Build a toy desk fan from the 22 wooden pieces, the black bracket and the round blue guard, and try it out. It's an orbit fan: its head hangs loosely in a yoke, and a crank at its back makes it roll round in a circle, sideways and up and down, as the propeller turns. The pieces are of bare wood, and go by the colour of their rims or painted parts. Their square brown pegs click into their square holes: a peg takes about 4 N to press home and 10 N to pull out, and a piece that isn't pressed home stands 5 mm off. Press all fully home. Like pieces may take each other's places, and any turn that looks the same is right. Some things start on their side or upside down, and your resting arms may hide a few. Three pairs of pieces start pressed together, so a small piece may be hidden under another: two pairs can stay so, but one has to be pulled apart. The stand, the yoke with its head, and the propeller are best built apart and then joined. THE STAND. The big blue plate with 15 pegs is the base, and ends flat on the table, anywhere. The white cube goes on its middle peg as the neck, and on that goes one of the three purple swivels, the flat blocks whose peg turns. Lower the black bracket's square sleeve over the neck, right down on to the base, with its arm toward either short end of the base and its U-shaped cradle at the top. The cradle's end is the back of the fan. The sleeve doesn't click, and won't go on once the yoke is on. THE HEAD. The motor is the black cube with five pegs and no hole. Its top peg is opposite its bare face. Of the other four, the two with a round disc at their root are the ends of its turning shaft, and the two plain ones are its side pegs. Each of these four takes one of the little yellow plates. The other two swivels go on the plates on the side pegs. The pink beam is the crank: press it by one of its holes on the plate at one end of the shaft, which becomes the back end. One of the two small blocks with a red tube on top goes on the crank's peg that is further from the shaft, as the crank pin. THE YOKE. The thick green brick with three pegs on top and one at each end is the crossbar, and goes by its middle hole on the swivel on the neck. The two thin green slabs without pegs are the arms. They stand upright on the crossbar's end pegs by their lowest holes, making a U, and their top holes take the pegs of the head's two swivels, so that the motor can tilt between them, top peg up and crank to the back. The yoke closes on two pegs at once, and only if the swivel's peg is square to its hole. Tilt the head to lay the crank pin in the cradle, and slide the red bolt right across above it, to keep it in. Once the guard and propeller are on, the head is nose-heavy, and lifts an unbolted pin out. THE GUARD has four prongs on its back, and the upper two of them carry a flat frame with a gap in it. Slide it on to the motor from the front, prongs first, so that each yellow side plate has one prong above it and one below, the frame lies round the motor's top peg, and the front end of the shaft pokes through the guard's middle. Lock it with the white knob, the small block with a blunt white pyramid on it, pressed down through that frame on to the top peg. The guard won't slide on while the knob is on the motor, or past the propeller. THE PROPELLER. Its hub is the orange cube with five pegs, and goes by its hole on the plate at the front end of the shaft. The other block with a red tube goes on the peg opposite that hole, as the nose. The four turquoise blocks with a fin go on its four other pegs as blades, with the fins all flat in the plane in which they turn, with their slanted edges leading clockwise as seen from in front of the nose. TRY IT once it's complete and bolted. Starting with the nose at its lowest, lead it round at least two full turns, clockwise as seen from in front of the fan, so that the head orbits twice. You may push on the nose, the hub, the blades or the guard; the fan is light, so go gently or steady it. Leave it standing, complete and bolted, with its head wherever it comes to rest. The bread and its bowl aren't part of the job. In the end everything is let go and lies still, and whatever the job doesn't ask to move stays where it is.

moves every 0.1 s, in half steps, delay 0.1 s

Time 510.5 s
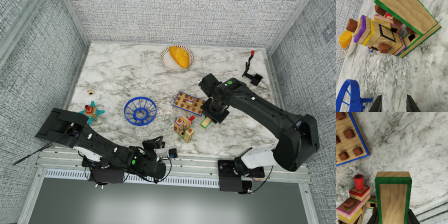C563 R546683338489599506585513449031 L497697316545540580544568441027

R456420467491390489490 L495450512493464420500
R452432469493388490490 L491466511497476448500
R448438473494388492490 L491480511500484470500
R444448477495388492490 L491488509503490484500
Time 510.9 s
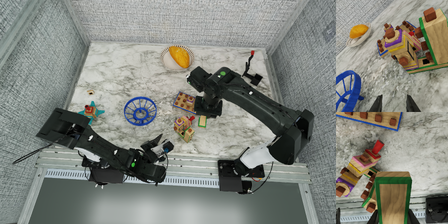C563 R536671335491600499600509502031 L497692317545530584569548446027

R443456480496388494490 L491492509503492492500
R439476480498386494490 L490494507504494496500
R435492480498386496490 L490496507506496498500
R447538483498418496490 L492498505
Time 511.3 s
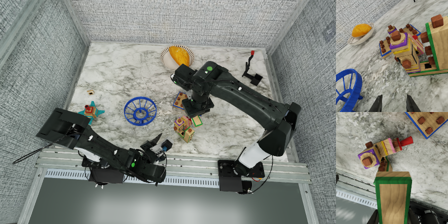C563 R525667333496600494584507554031 L497691318544528585573544448027

R459576491500450498490 L494500504
R476576498500476500490 L494504502
R480560503502488504490 L496504502
R477528510505492508490 L498504500
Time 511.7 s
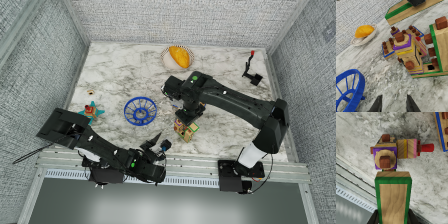C563 R523678331501600490571506570031 L496690318543526586574545449027

R480512507505496508490
R484502505504496506490
R490500501
R492500499
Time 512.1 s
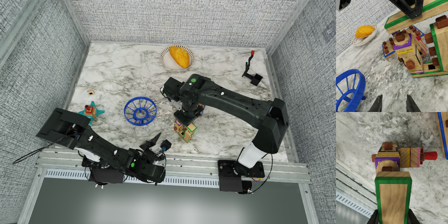C563 R521679332499600492570506571031 L496690318543526586573546449027

R494500498
R496500498
hold
hold
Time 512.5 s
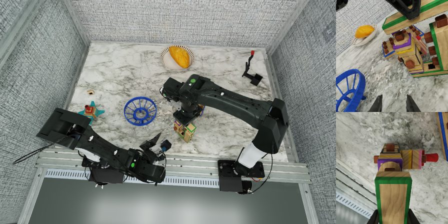C563 R520679332498600493570506572031 L496690318543526586573546449027

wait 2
R498504500500498502490
R496508500502496504490
R496510500
R494506500
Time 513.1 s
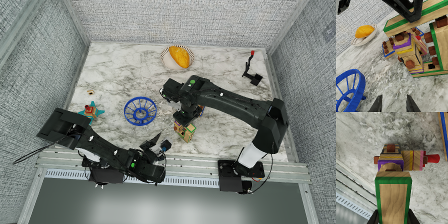C563 R520681332499600492569506572031 L496690318543526586573546449027

R494498502
R496498502
R498496500
R500496500
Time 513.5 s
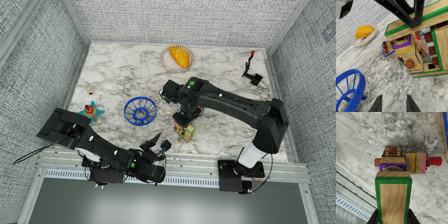C563 R520682332498600493568507573031 L496690318543526586573546449027

R500494500
R500492500
R500492500
R500492500
R500492500
R500492500
R500494500
R500496500
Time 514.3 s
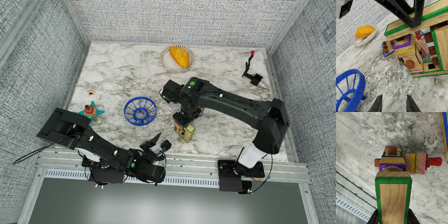C563 R520682332497600494568507573031 L496690318543526586573546449027

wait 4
R500502498
hold
R500504498
R500506498
R500506498
R498508500
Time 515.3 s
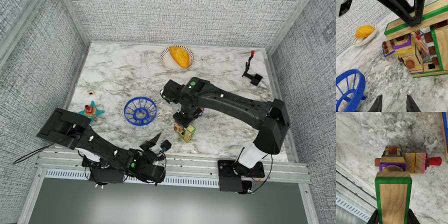C563 R520682332497600494568507573031 L496690318543526586573546449027

R498508500
R498506500
R498506500
R498506500
R498506500
R498506500
R498506500
R498506500
R498506500
R498506500
R496498500
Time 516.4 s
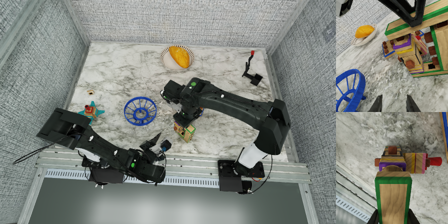C563 R520682332496600494568507573031 L496690318543526586573546449027

R498488500
R498486500
R498486500
R496490502
